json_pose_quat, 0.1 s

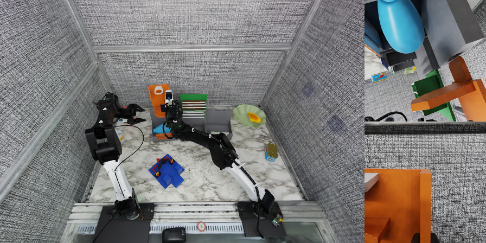R 538 138 296, 96 11 25, 11 -99 0, 7. L 466 294 208, 36 -77 -53, 91 17 37, 60. Camera -156 56 856, 66 1 -75, -1 -100 -2
{"right": {"position": [0.538, 0.138, 0.296], "rotation": [0.044, -0.610, -0.033, -0.790], "gripper": 0.007}, "left": {"position": [0.466, 0.294, 0.208], "rotation": [0.457, 0.625, 0.612, -0.161], "gripper": 0.060}}

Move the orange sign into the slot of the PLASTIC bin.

{"right": {"position": [0.541, 0.140, 0.271], "rotation": [0.031, -0.621, -0.044, -0.782], "gripper": 0.000}, "left": {"rotation": [0.458, 0.625, 0.611, -0.161]}}
